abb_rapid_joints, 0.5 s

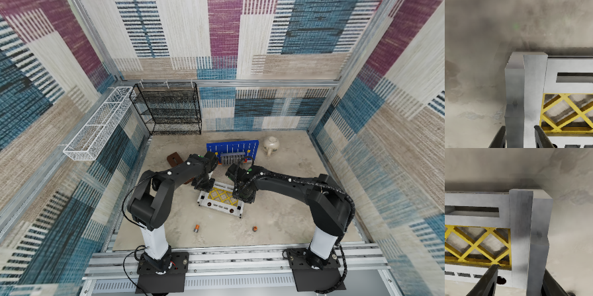R joints 48 108 75 -51 -1 66, 242 -34 48, 5 9 -100, -31 -95 -10, 42. L joints -28 109 74 -57 -1 -10, 297 149 39, -3 2 -100, -31 -95 -1, 31. Camera -46 56 799, 63 -1 -77, -3 -100 -1
T_ROB_R: MoveAbsJ [47.7,107.8,74.8,-51.2,-0.6,66.2], vmax, fine, tool0;
T_ROB_R: g_MoveTo 41.6;
T_ROB_L: MoveAbsJ [-27.7,109.3,74.5,-56.7,-0.8,-10.2], vmax, fine, tool0;
T_ROB_L: g_MoveTo 31.2;

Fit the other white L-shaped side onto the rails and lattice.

T_ROB_R: MoveAbsJ [48.7,102.7,81.7,-68.6,0.6,58.4], vmax, fine, tool0;
T_ROB_R: g_MoveTo 42.5;
T_ROB_L: MoveAbsJ [-24.7,108.4,88.4,-69.9,5.4,-19.9], vmax, fine, tool0;
T_ROB_L: g_MoveTo 3.9;
